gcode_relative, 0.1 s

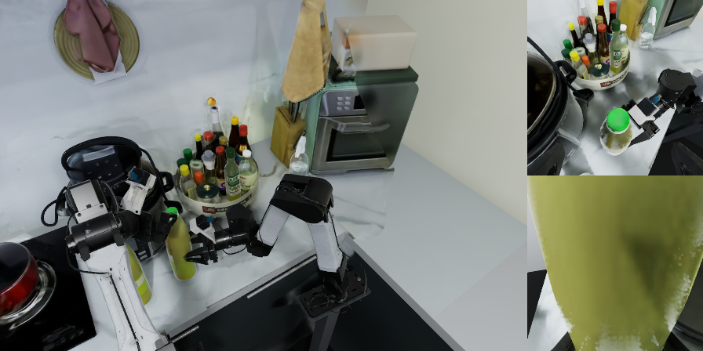R 255 113 133, 20 97 -9, 98 -20 1, 55. L 226 154 345, 56 -63 -54, -75 -67 1, 94. Camera -370 167 973, 65 -32 -68, -44 -90 0

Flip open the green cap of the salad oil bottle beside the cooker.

T1 G91 G1 X-0.1 Y0.0 Z-2.8 A0.0 B0.0 C0.0 S14.2
T2 G91 G1 X0.0 Y0.0 Z0.0 A0.0 B0.0 C0.0 S94.2
